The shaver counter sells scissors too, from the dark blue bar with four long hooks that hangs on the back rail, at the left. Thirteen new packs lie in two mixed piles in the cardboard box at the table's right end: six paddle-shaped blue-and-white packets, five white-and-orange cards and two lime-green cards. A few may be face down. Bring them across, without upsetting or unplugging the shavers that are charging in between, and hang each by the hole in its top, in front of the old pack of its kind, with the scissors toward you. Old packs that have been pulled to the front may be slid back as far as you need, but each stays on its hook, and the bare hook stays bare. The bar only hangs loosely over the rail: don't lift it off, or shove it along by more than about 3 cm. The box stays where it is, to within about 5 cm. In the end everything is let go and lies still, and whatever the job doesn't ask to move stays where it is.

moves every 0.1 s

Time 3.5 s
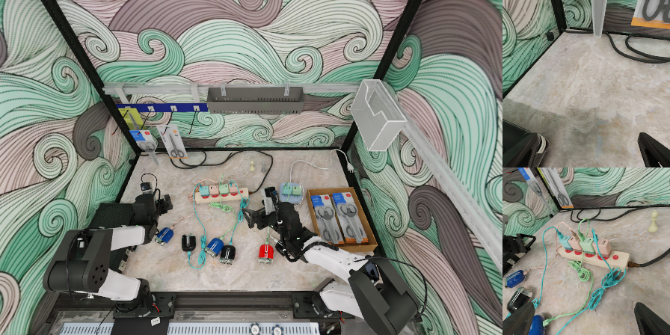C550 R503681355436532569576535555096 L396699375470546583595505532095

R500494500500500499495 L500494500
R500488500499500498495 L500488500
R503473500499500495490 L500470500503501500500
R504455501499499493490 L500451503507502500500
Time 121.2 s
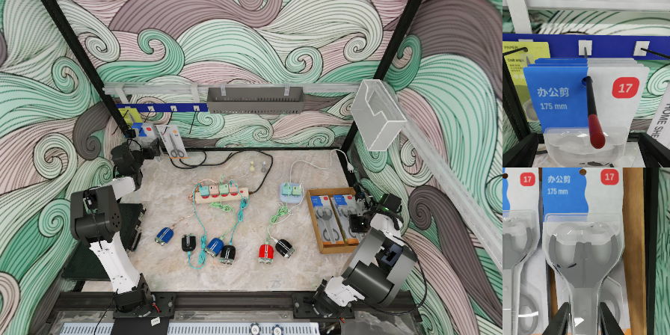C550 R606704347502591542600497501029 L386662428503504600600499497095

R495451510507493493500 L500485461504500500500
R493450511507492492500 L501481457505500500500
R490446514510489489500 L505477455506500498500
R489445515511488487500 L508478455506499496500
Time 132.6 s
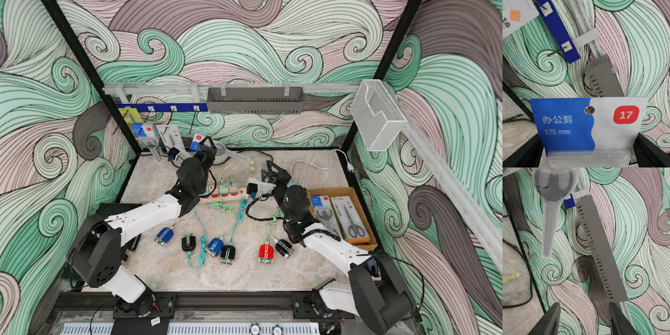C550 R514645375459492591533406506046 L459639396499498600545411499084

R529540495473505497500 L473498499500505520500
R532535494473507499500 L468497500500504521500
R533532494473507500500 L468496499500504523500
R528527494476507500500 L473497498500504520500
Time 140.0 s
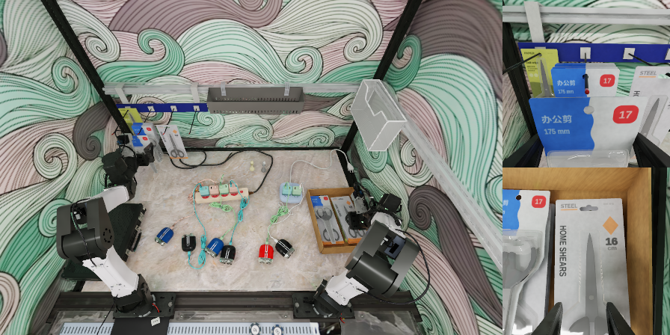C550 R606707353495586551600501509042 L386656415502504600600499498084

R504504508507497497500 L500492508
R504504507506498498500 L500494506
R503506505505498498500 L501496504
R502506504504498499500 L501497504
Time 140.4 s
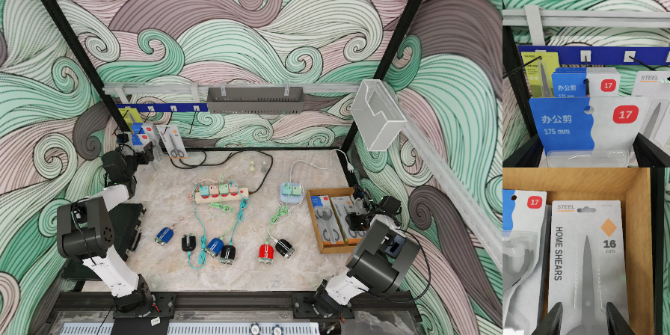C550 R606709354496584553600499509042 L386655416502503600600499498084

R502504504503498499500 L501497504
R502501504503498499500 L501497504
R501500504503499499500 L501497503
R500499504503499499500 L500498501
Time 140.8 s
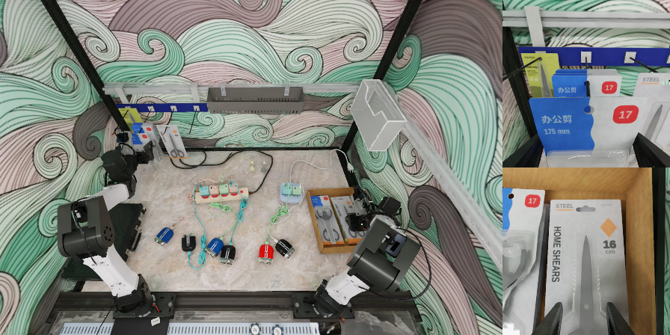C550 R607710354495584554600499510042 L386655417502502600600500498084

R500499503503499499500
R500499503
R500499502
R500499502
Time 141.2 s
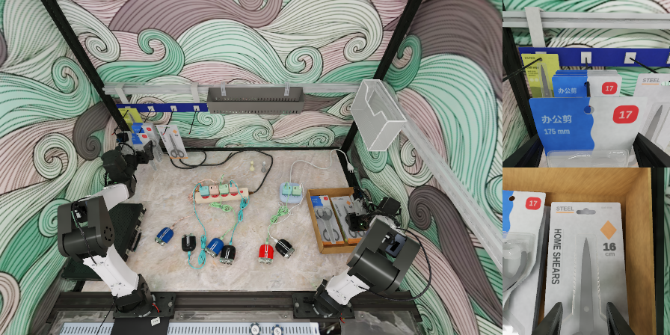C550 R607710355495583556599499510042 L386655417502502600600500498084

hold
hold
hold
hold
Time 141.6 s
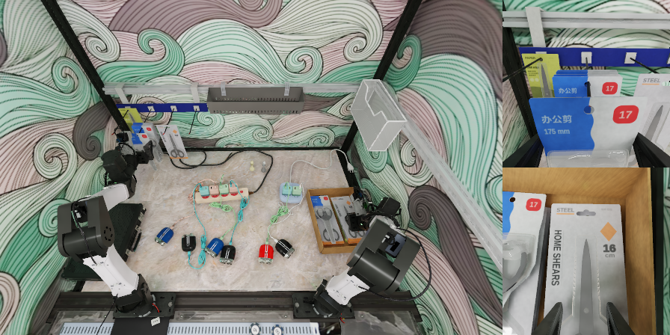C550 R607710355495583556599498511042 L386655417502502600600500499084

R501501500 L500499501
R502503500499500501500 L501499502501501500500
R502504500 L501500503
R502506500498500501500 L502500503
R502505500 L502499503
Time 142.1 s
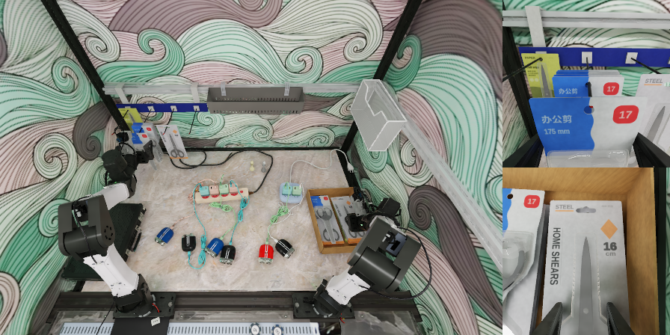C550 R607711355495583556599499511042 L385655417501502600600499499084

R502504501498500501500 L503499504
R502502501 L503499504
R502501501 L504499503
R502501501 L504499502
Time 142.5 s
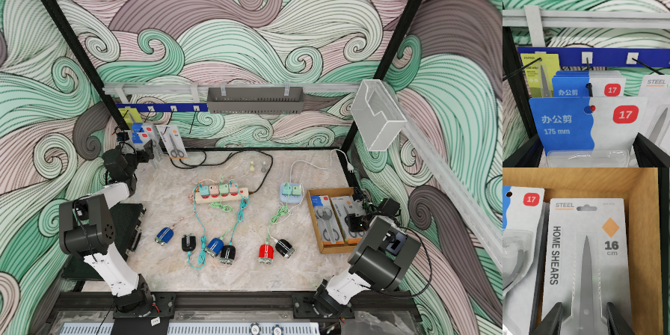C550 R607712355494583555599500511042 L385655418502502600600499498084

R502501501 L504499501
R502501501 L504499501
R502501501 L504498501
L504499501
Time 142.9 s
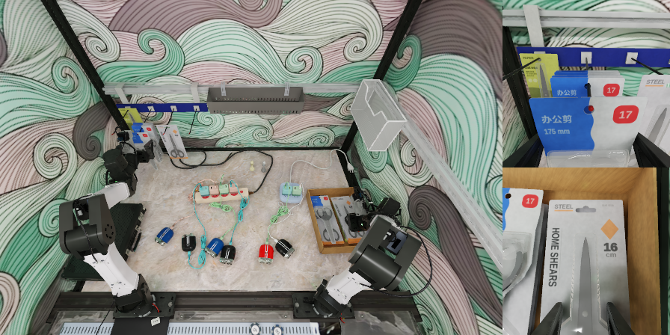C550 R607712355494583555599500511042 L386655419502502600600499498084

L503498500
L501498500
hold
hold
hold
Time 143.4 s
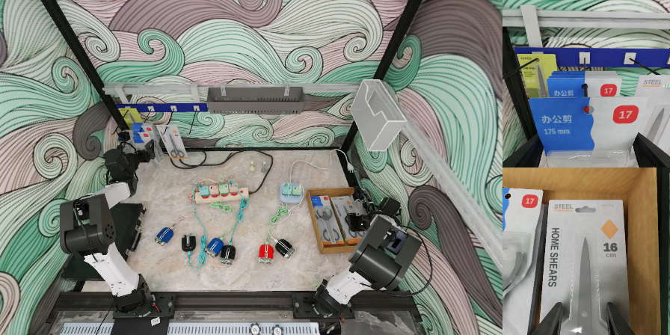C550 R607712356494583555599500511042 L386655419502502600600499498084

hold
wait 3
R501500499500501500495 L499502502
R501500499500501500495 L499504505
R501500499500501500490 L500505511500501501500
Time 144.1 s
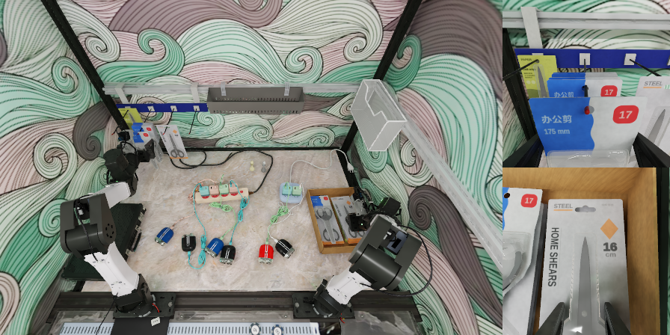C550 R607712355494583555599500511036 L386655420502501600600500498084

R500500499500500500490 L500505514
R500500499500500500490 L501504514
R500500499500500500490 L502504511
R500500499500501500490 L502504507
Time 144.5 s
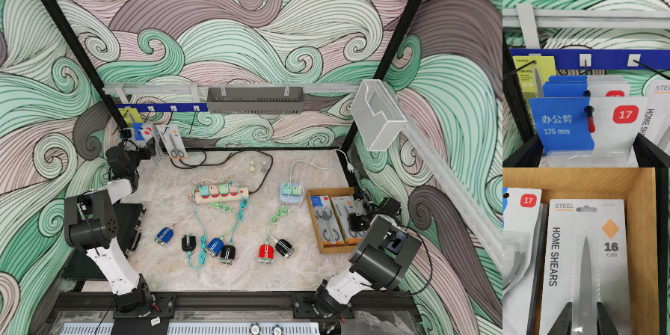C550 R607712355494584555599500511022 L386656423503500600600500497084

R500501499500500500490 L502504507
R499501499500500500490 L501504508
R499500499500500500495 L501504509500501500500
R499501499500500500495 L501505509
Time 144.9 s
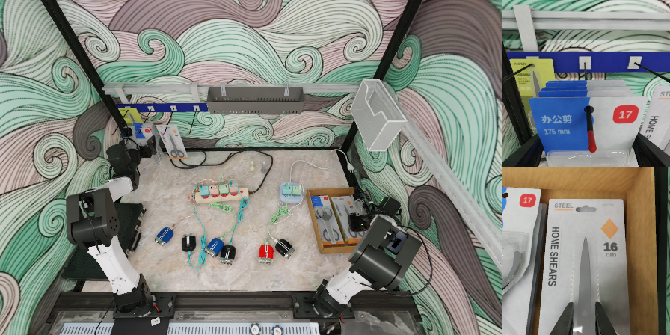C550 R608712355494584555599500511020 L386655426503499600600500497084

R499501499500500500495 L501506506
R499501499500500500505 L502504504
L502503501
L502503501
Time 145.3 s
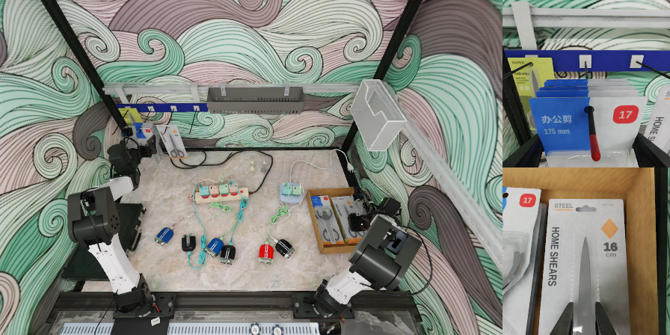C550 R608712355494584555599500511020 L386656427503499600600500497084

L502503501
L502503501
L502503501
L501503501
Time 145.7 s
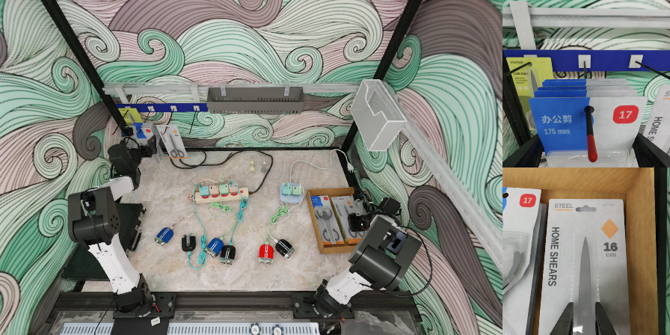C550 R608712355495583555599499511020 L386656427504500600600500496084

L500503500
L500502500
hold
hold
L500502500
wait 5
R499495500 L500502499499500500514
R499489500 L500502499499500500513
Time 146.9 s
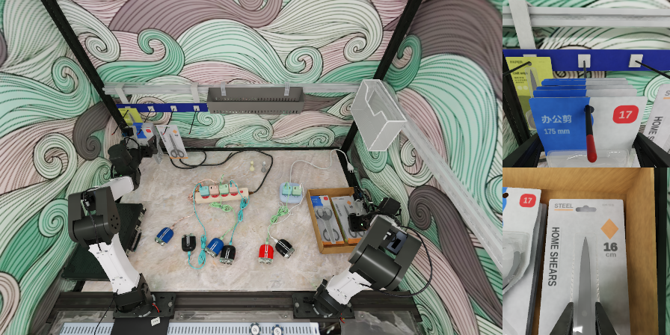C550 R608712355495583555599499511020 L386656427504500600600500496087

R499474500 L500502490499500500509
R499459502501499499500 L500502481
R501458505502499498500 L499502480
R500449511506497494500 L501494469
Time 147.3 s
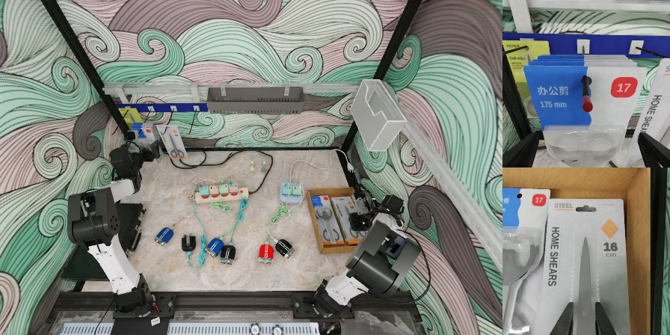C550 R606706353494586551600501510020 L387662424504505600600499496095

R497446512508495493500 L503482461504500500500
R494444512509494492500 L504479455505500499500
R491440515511491489500 L509476456506500496500
R487440516512489486500 L515477457506499492500
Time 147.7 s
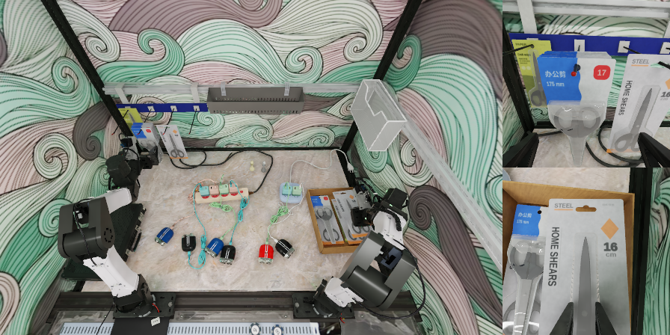C550 R604694353497584554599495514020 L389660412504505600600496496095

R486444516512489486500 L519482461505499490500
R486445516512488485500 L526482465504499487500
R488445516513489485500 L532481470504499485500
R487443517514488484500 L534483470503498483500
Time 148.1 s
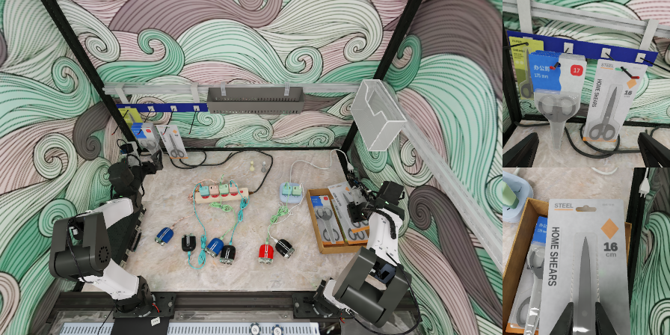C550 R599685355499581558596485522020 L397657404505503600599487495095

R484444517515488484500 L533485470502498481500
R482445518516487484500 L532489470500497480500
R480447517516487485500 L530492470499497479500
R478451518516486486500 L530495470498498479500
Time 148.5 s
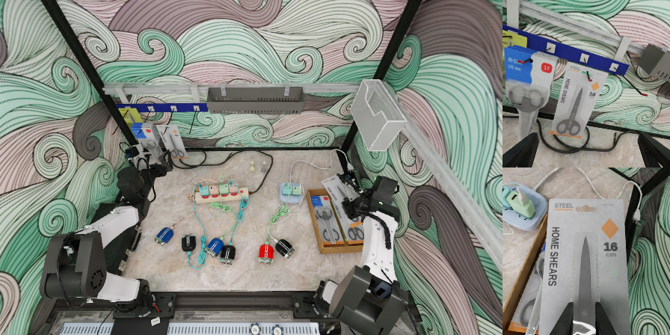C550 R591675357501576565590471533020 L413650395507499600594468493095

R476453519516486486500 L529497470497498479500
R474454520517486486500 L528498471497499479500
R474455520518486486500 L529499471497499480500
R474455521519486487500 L528500471496499480500
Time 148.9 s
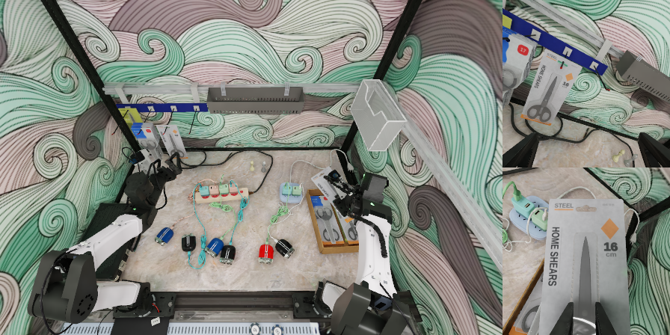C550 R583669359499572570582461541020 L424647388510499599587452491095

R473458520519486487500 L528500472496500480500
R471460520519486488500 L527500472495500480500
R470461519520486489500 L527501472495500480500
R471459519520486489500 L526502473495500481500
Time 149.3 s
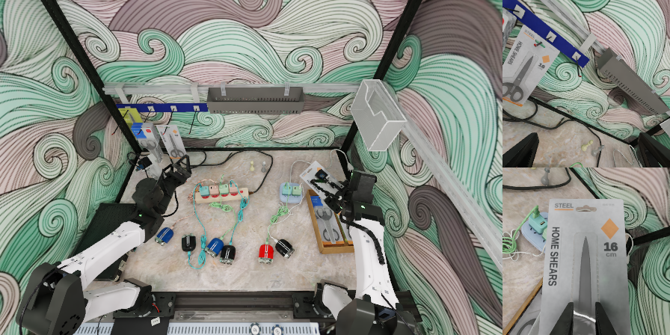C550 R573664362494565576571449549020 L439644379515498599575435487095

R470457519521486490500 L526503474494501481500
R468455520522486490500 L526504475494501481500
R468456519522486491500 L525503477494501482500
R467457519523486491500 L528502483494500481500
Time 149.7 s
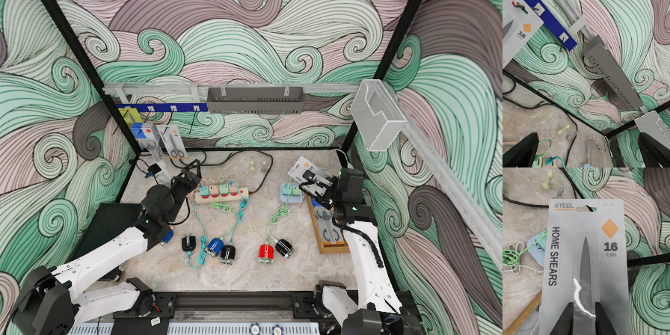C550 R564660364488559580560440553020 L450643372520500598563423486095

R465458519524486492500 L530500489495499480500
R466459518524487493500 L528497494496498481500
R463460518525487493500 L529497503496496481500
R461460519527487494500 L529495509497494480500
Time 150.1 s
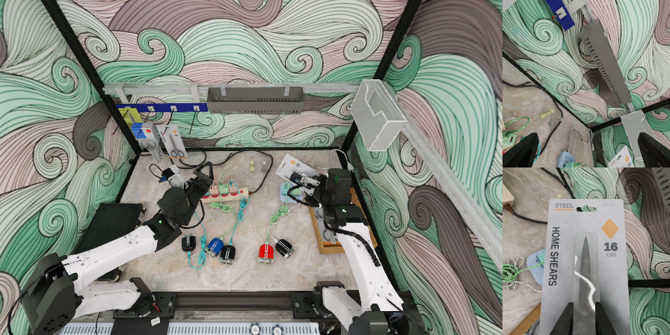C550 R552658368479550584547430554020 L464644370523503597548413491095

R463460518526488495500 L526493512498494481500
R461461519527488496500 L519492514499494484500
R459460520528488497500 L512491515500493486500
R459464519527488498500 L508491515501494489500
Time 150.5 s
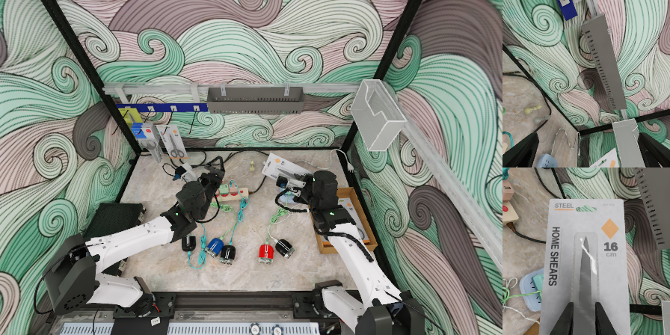C550 R540658371469540586536421549020 L472644375519503598537407496095

R458464519527489499500 L505493513501495492500
R456461519528490500500 L500495511501496495500
R455459519529490501500 L498494511502496496500
R454458518530490502500 L497494509502496497500
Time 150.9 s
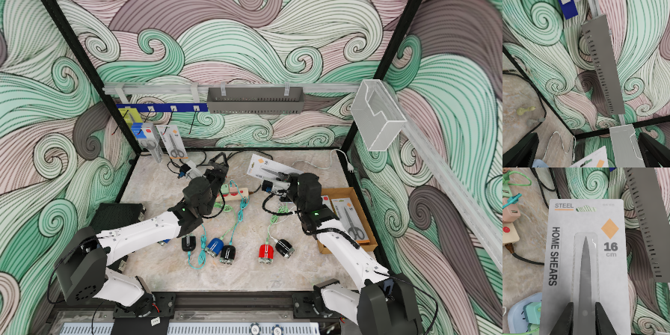C550 R526659375460530587528414543020 L475644378517503599534406497095

R455457518530491503500 L496495508501497497500
R453456516531491504500 L495495506501497498500
R466455512527493505500 L494495505501497498500
R467455510527494506500 L494498505
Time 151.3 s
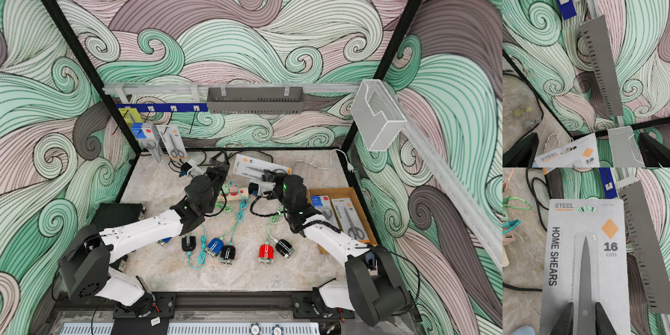C550 R514660379452519586524409533020 L475643379516502599533406497095

R464454511527495506500 L494499505
R457457511527494506500 L493499504
R464458509524494506500 L493497504
R471450509525496508500 L493497504
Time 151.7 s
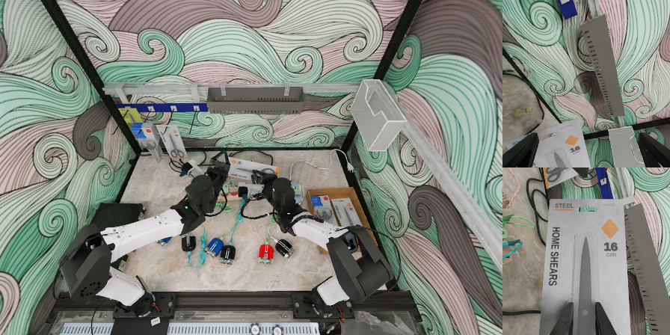C550 R503663381447512584520406526020 L475643380516502599533406497095

R475442509526497510500 L493497504
R474444507524497510500 L494498503
R476449505522497509500 L497498501
R481452504520497508500 L499498500
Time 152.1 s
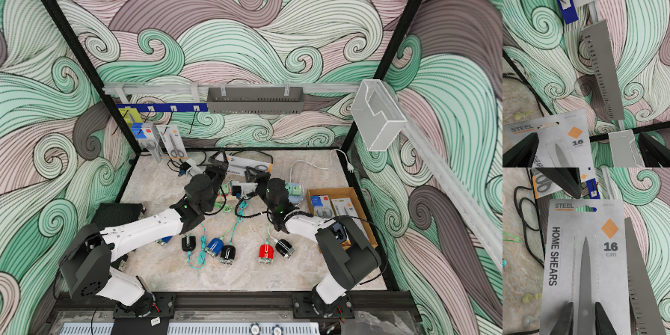C550 R496660383445502583522404517020 L474643381514502599532405497095

R484453504519498508500
R488454502517498508500
R488456501516498508500
R487457501515498508500
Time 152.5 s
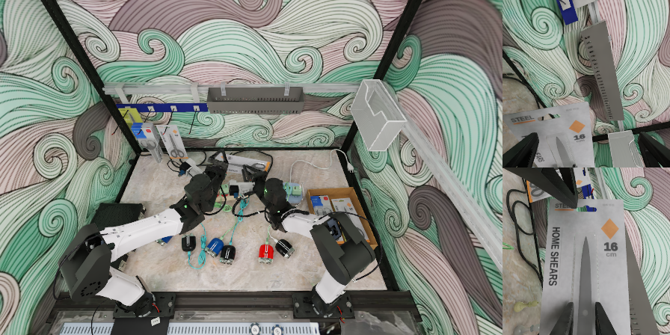C550 R494659384444498583522403513020 L474643381514502599532405497095

R485459502515498508500
R485460502515498508500
R489460501514498507500
R493460500514499507500
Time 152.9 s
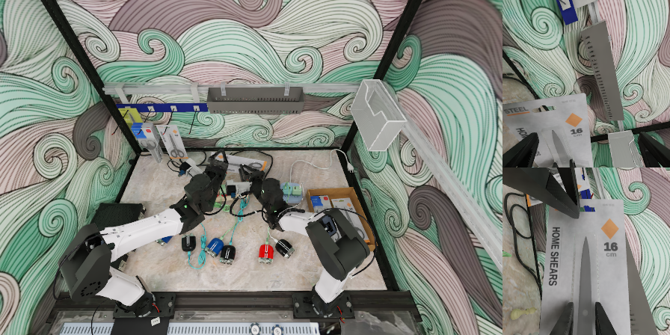C550 R491659385443496582523403511020 L474643381514502599532405497095

R494459499513499507500
R494459499513499507500
R494461499512499507500
R494461500512499507500
